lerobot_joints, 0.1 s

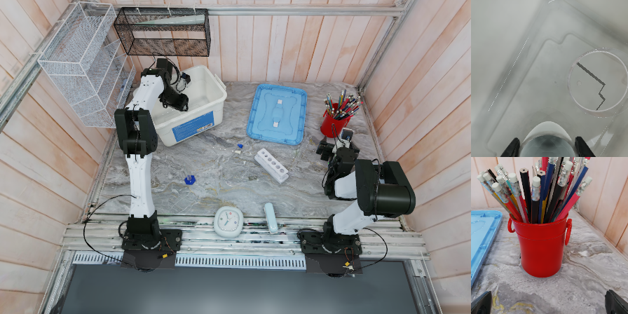R joints -4 88 11 65 13 2, 355 -366 100, 94 -28 -21, -29 -96 2, 92. L joints -1 136 127 -62 11 24, 539 261 82, 30 -19 -93, -46 -89 3, 44. Camera -193 0 880, 52 3 -86, 2 -100 -1
{"right_j1.pos": -3.9, "right_j2.pos": 87.9, "right_j3.pos": 11.2, "right_j4.pos": 64.6, "right_j5.pos": 12.7, "right_j6.pos": 1.6, "right_grip.pos": 100, "left_j1.pos": -1.4, "left_j2.pos": 136.5, "left_j3.pos": 126.9, "left_j4.pos": -61.7, "left_j5.pos": 10.8, "left_j6.pos": 23.9, "left_grip.pos": 47}

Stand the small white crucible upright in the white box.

{"right_j1.pos": -3.9, "right_j2.pos": 87.9, "right_j3.pos": 11.2, "right_j4.pos": 64.6, "right_j5.pos": 12.7, "right_j6.pos": 1.6, "right_grip.pos": 100, "left_j1.pos": -1.5, "left_j2.pos": 137.5, "left_j3.pos": 122.5, "left_j4.pos": -54.1, "left_j5.pos": 10.5, "left_j6.pos": 25.9, "left_grip.pos": 43}
